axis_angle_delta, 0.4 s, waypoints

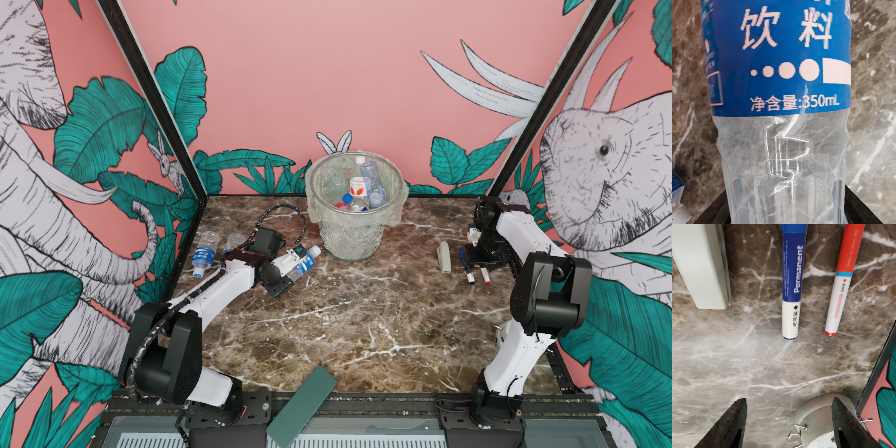R 353 -376 106, -3 -14 -99, 1 -99 14, 57. L 315 211 98, 36 -13 -93, -72 -67 -18, 60. Camera -118 50 884, 64 0 -77, 1 -100 1

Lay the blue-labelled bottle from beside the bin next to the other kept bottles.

right position: -1.1 0.3 2.1; rotation: 0.00 -0.90 -0.44 1.1; gripper: 6.0
left position: -0.6 0.5 0.1; rotation: 0.15 -0.12 0.98 1.0; gripper: 4.5
